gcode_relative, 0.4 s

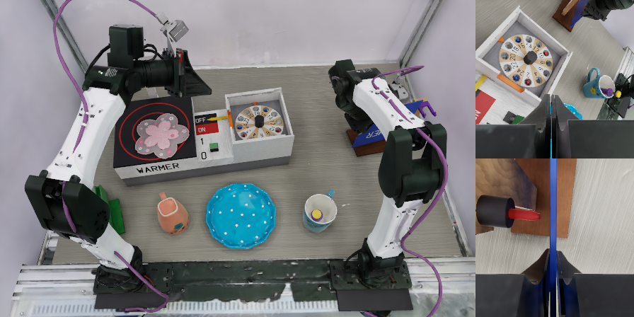R 377 -337 130, 19 -64 -75, -96 -28 0, 3. L 367 96 330, 37 -86 -36, -71 -51 48, 0. Camera -193 7 938, 51 2 -86, -1 -100 -3

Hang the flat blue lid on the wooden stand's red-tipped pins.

T1 G91 G1 X-1.5 Y-0.3 Z-0.4 A0.0 B0.1 C-0.3 S0.0
